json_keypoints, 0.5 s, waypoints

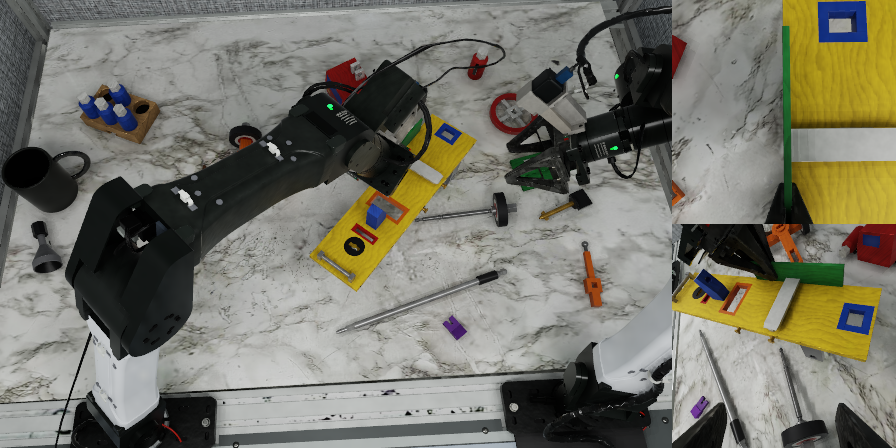R 321 -236 151, 4 82 -57, 89 -29 -35, 71. L 345 -57 113, 32 -32 -89, -65 -76 4, 4. Camera -24 27 790, 38 -1 -93, -5 -100 -1
{"right": {"points": [315.5, -334.6, 219.9, 280.5, -223.0, 167.2, 361.0, -249.7, 135.2]}, "left": {"points": [306.1, -18.6, 219.9, 336.9, -65.6, 113.2, 352.2, -47.7, 112.4]}}

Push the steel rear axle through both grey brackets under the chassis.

{"right": {"points": [323.8, -362.8, 168.8, 272.0, -261.1, 110.0, 358.3, -273.6, 83.1]}, "left": {"points": [279.0, -2.8, 239.0, 325.0, -39.9, 134.1, 334.2, -22.2, 133.8]}}
